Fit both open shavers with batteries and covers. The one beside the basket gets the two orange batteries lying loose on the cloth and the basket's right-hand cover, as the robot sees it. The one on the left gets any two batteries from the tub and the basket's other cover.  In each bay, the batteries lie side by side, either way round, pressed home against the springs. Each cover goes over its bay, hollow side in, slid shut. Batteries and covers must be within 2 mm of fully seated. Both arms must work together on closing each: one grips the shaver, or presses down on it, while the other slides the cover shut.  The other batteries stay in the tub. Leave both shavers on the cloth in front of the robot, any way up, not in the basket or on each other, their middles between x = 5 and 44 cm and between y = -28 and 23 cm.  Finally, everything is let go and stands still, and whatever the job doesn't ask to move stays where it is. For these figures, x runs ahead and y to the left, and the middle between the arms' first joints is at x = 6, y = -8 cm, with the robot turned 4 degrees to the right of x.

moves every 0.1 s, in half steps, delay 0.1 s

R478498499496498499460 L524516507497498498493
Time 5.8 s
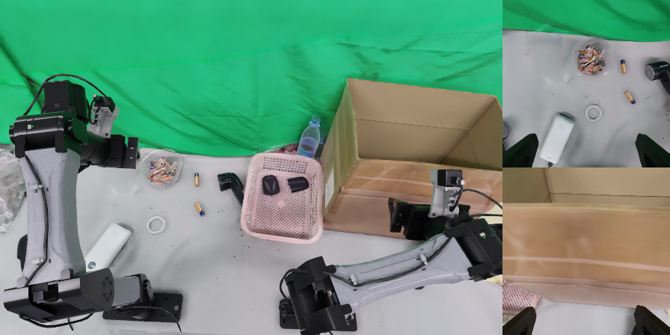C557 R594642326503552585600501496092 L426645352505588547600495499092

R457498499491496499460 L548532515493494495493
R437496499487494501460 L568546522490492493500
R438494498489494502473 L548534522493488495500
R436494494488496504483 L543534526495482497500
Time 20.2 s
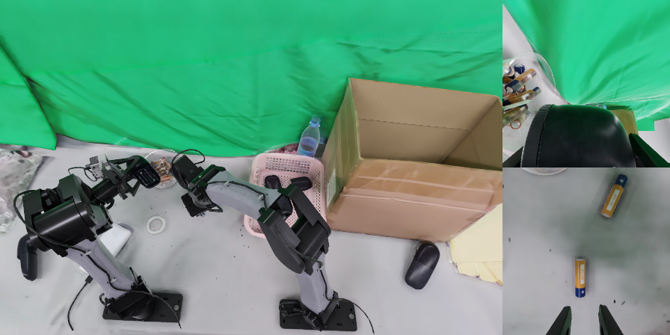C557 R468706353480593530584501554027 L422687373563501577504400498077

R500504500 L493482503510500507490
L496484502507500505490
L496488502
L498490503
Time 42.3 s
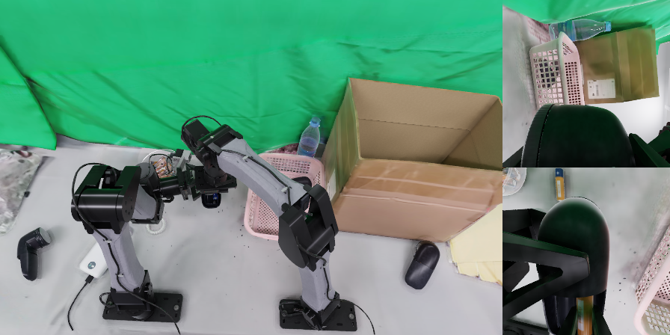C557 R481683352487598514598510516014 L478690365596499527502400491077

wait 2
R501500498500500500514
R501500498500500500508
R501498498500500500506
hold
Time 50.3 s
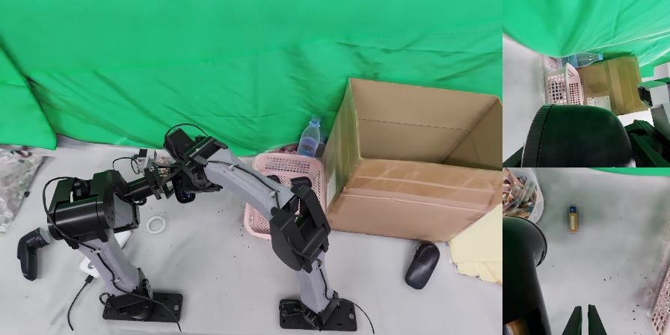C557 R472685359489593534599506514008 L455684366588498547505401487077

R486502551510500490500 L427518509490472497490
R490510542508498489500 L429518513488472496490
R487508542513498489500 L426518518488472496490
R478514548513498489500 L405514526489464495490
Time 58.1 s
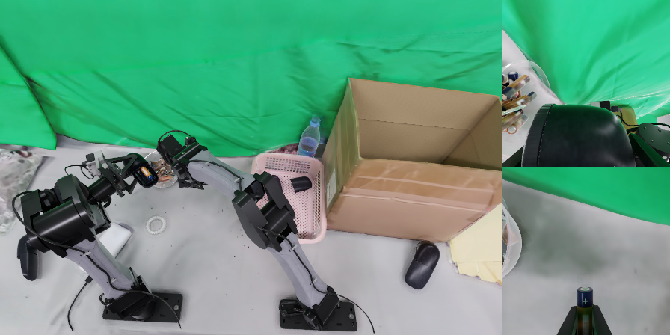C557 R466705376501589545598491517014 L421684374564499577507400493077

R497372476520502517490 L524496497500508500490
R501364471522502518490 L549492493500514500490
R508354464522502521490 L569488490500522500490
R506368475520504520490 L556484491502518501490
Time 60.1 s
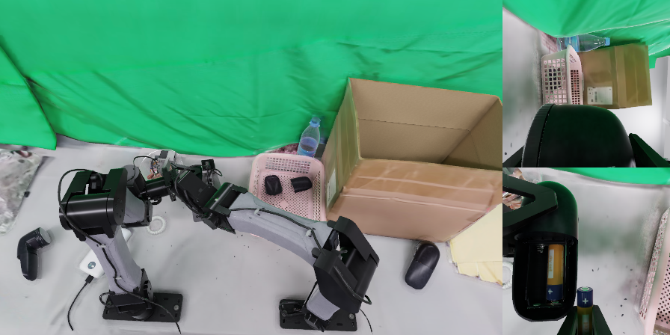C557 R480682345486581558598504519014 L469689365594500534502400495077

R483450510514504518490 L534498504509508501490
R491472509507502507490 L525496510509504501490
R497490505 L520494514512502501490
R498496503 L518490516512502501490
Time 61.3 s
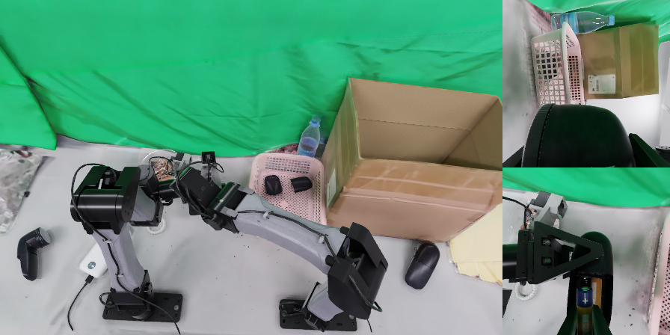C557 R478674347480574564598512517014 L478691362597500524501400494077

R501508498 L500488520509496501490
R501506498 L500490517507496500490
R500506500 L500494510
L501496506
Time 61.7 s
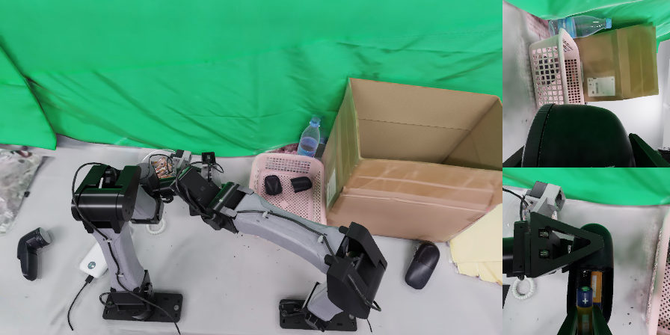C557 R478675347481575564598510517014 L478690364597499525502400491077

hold
hold
hold
hold
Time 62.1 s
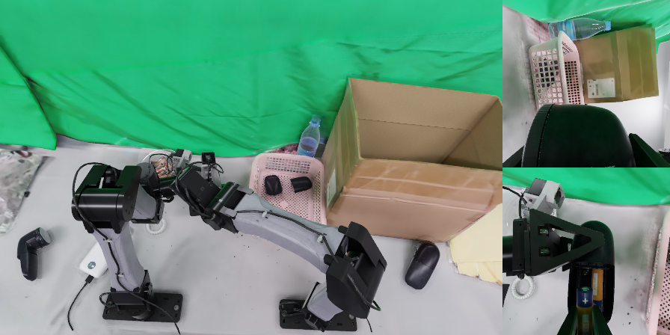C557 R478675347481575564598510517014 L478689365597499526502400490077

hold
R499506509500502500490
R498512516500504500490
R497514522
R494512525500504503490
R493508527504504505490
R492506529504504505490
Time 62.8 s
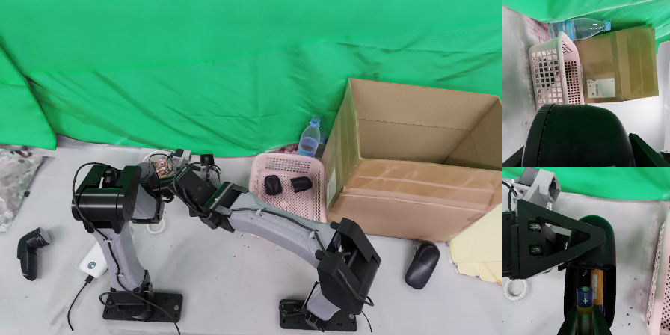C557 R478679348484576562598508516014 L478689365597499526502400490077

R491500523505502506490
R492500521504502505490
R492500521505500506490
R491504516504500505490
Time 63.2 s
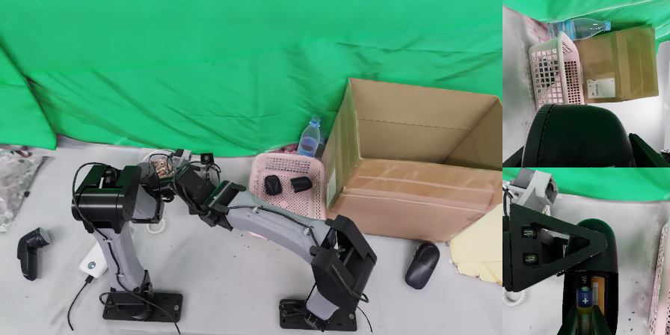C557 R477680349484576563599508515014 L478689365597499526502400490077

R490508510504500505490
R494508505
R496508499
R498508496
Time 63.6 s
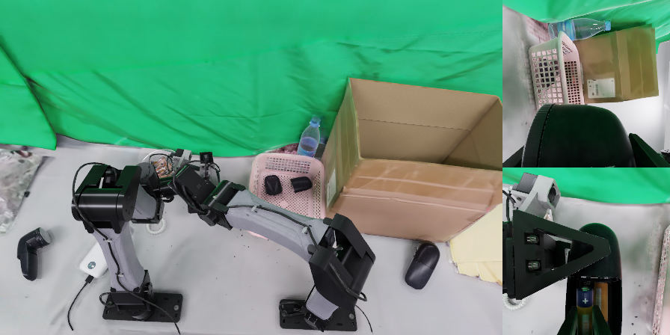C557 R476680350483575564598509515014 L478689365597499526502400490077

R502508497
R502508497
R502510497
R502510497
R502508497
R502508497
R501506498
hold
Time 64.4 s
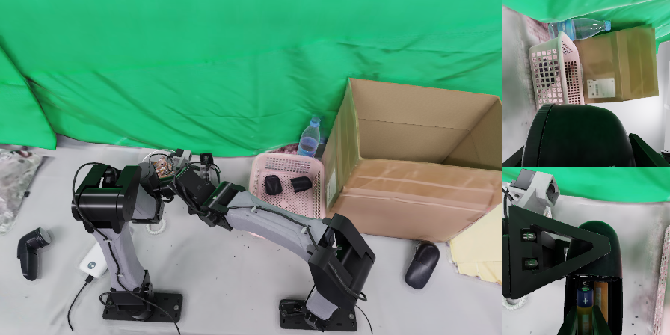C557 R476681350483575564598509515014 L478689365597499526502400490077

hold
hold
hold
R504498498
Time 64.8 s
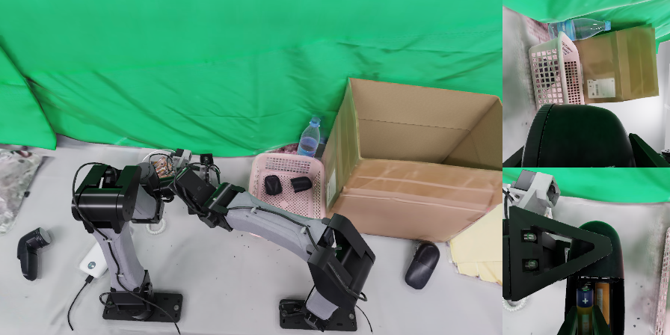C557 R476681350483575564598509515014 L478689365597499526502401490077

R504498498
R504498498
R504498498
R503498500
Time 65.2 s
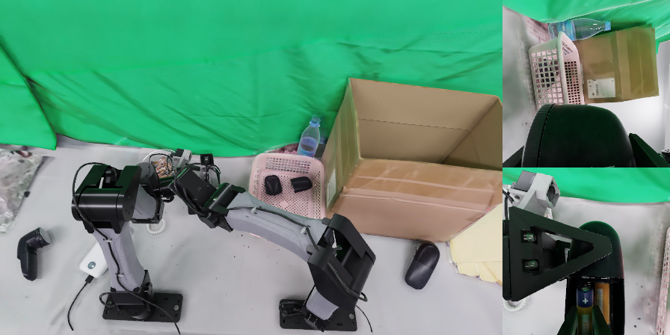C557 R476681350483575564598510515014 L478689365597499526502401490077

hold
R503498500500498500514
R503498500500498500508
R503498500500498500506
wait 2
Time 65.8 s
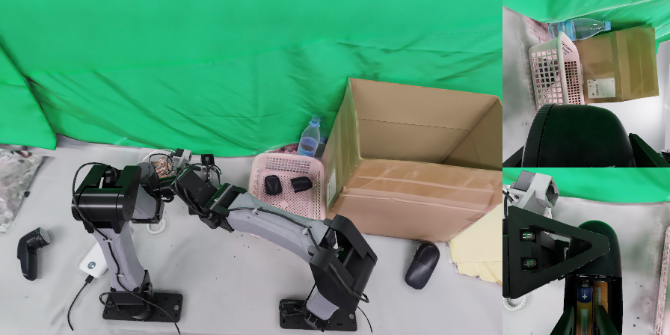C557 R477681350483574565598510515022 L478689365597499526502401490077

hold
hold
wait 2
R499490502
R502482504499500502500
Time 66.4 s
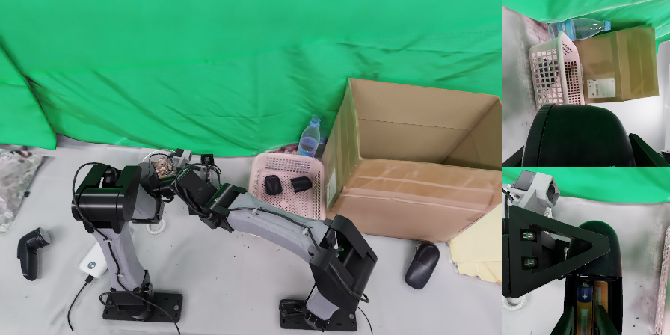C557 R477681350483574564598510516022 L478689365597499526502401490077

R501480506484502498500
R501480506471502496500
R499480512461502497500
R501506506453502491500
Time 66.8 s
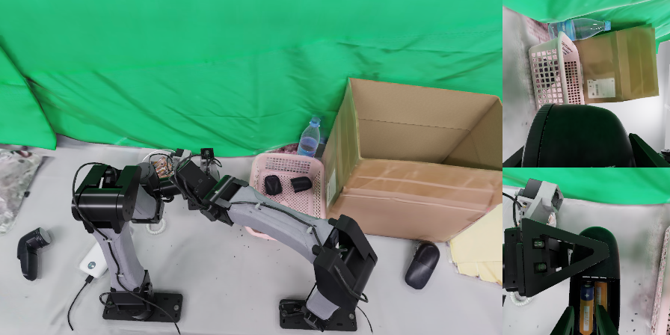C557 R476676351481577561598512515022 L478689365597499526502401490077

R506532495444500485500
R508536489440498484500
R509530484452500488500
R510526483467500491500
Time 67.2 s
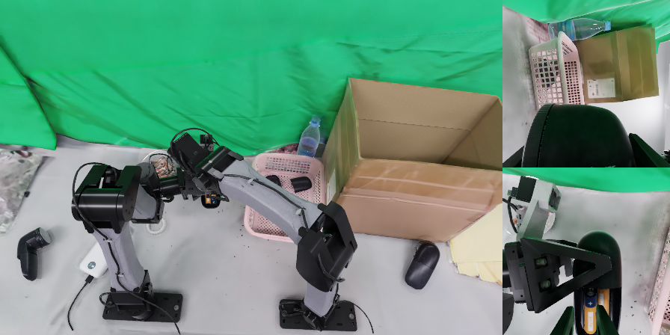C557 R476675354483588544598513512022 L478689365597499526502401490077

R510526480479500492500
R504522488486500492500
R501518496489500495500
R500518497492502494500
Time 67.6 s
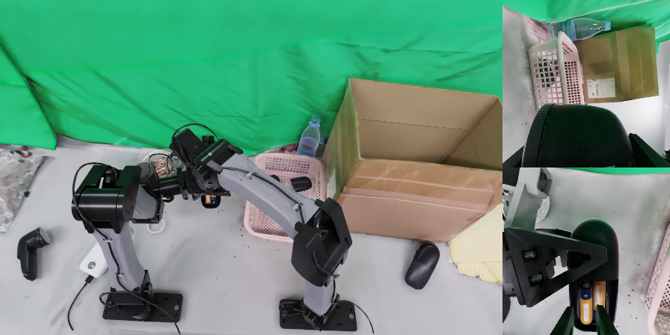C557 R477676352484592536599512512022 L478689365597499526502401490077

R497514500493502495500
R499510502
hold
hold
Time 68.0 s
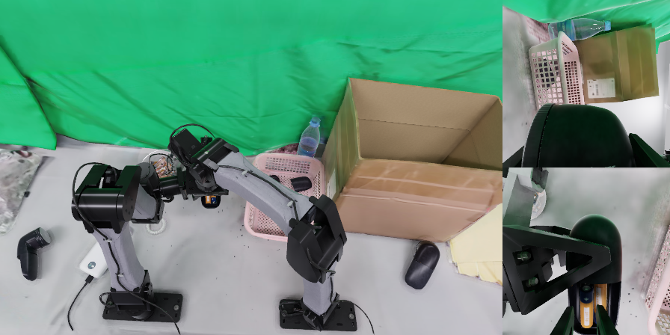C557 R476678352486593533599511512022 L478689365597499526502401490077

hold
hold
hold
hold
R500504507500500500487
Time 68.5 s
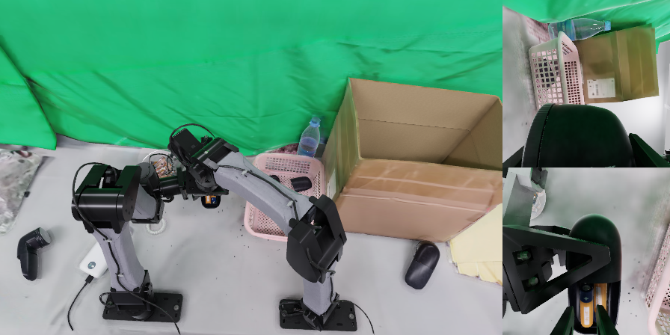C557 R476678352486593533599511511022 L478689365597499526502401490077

R500506514500500500487
R500510517500500500494
R501514516
R496514502
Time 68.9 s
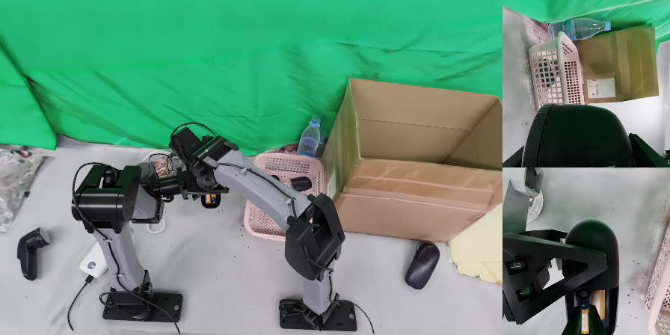C557 R477679354487594533599510510008 L478689365597499526502401490077

R491516491
R491520489
R492526487
R492528487
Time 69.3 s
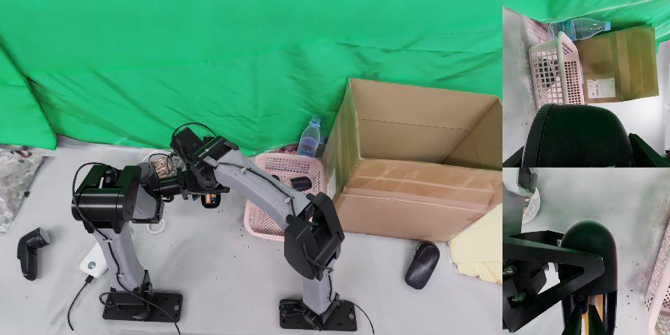C557 R477680354488594533599510509008 L478689365597499526502401490077

R490528486
R494526484
R493532483
R492538484
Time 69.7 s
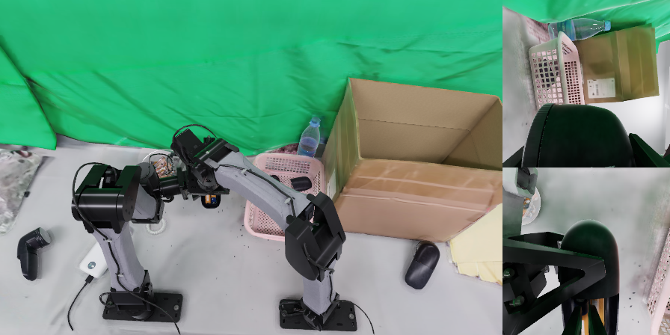C557 R477681354487593534599511509008 L478689365597499526502401490077

R492538484
R492542484497494498500
R491548481495494497500
R491548481495494497500
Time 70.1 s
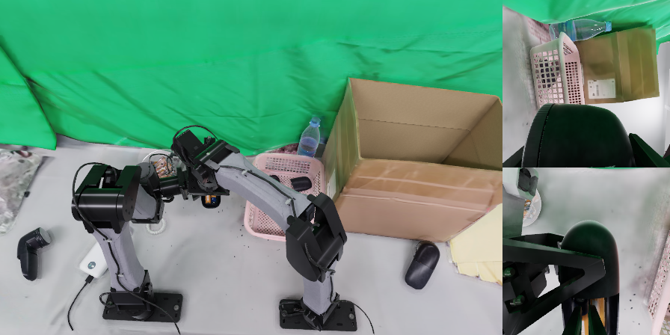C557 R477681355486593535599511509008 L478690365596499526502400491077

R491548481495494497500
R492544480493494495500
R493544478493494495500
R493544478493494495500
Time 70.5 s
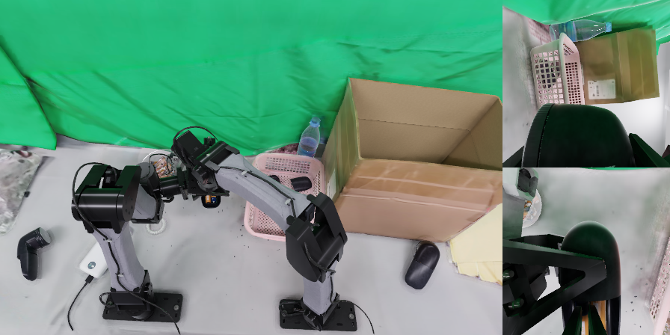C557 R477682355486592536599512509008 L478690365596499527502400491077

R493544478493494495500
R493544478493494495500
R493544478493494495500
R493544478493494495500
R493544478493494495500
R493544478493494495500
R493544478493494495500
R493544478493494495500
R493544478493494495500
R500500500500500500500
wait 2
R498506496
R496508495 L500506500
R498508496 L500506500
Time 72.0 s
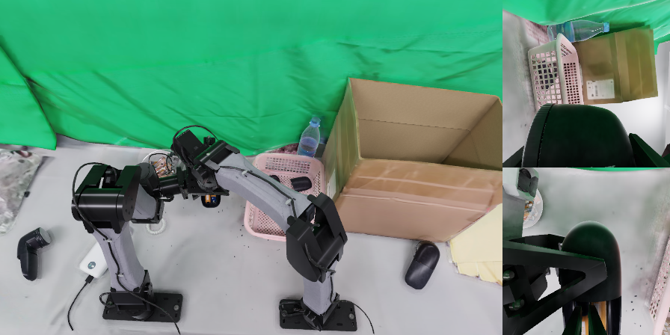C557 R477681355486592536599512509008 L478689365596499527502401490077

R500500497 L500506500
R499492494 L500506500
R500484493 L500506500
R501476491 L500506500
R500478493 L500506500
R502482494 L500506500
R502486494 L499506502
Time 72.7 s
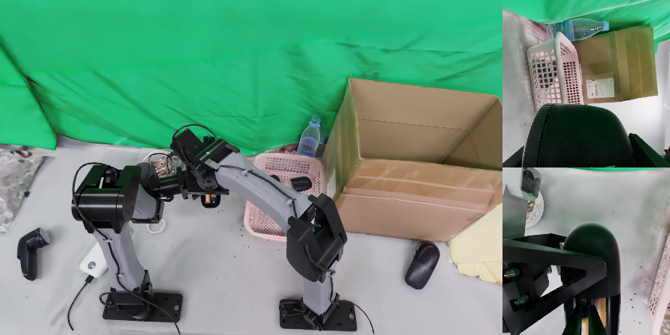C557 R477680355486592535599512508008 L478689365597499526501401489077

R501486496 L499506502
R500486497 L499506502
R500486497 L499506502
R500486497 L499506502
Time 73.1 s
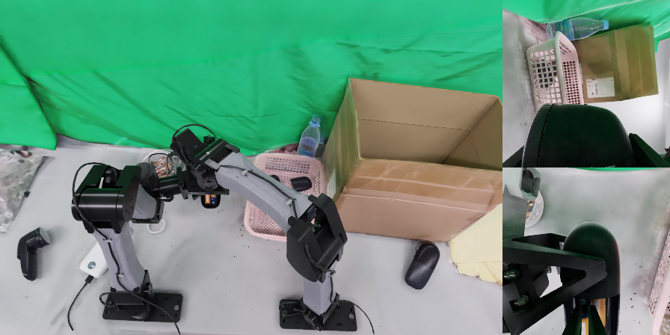C557 R477680354486593535599512508008 L478689365597499525502401488077

R497488498 L499506502
R500492497 L499504502
R500492500 L499504502
R502496501
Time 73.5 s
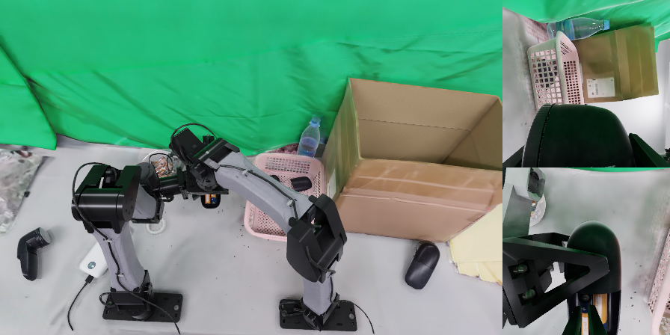C557 R476679354486592535599512509008 L478689365597499525502401489077

R502496501
R502494501
R502496501
R502496501
R502496501
R502496501
R502496501
R502496501
R502496501
R503496495500498500500
R503496485497496498500
R505496479495496497500
R504496481495496497500
R501494488
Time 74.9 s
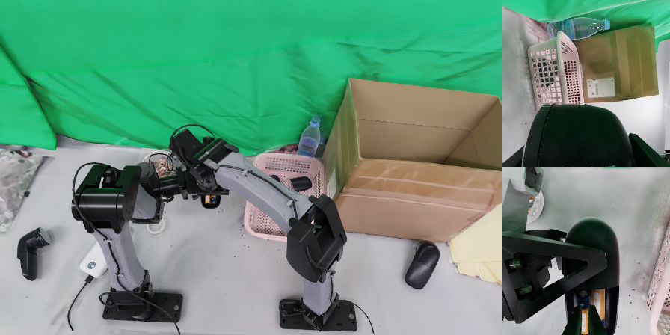C557 R477679353487593534599511509008 L478689365597499525502401490077

R500492493
R498494496
R498496496
R498496496
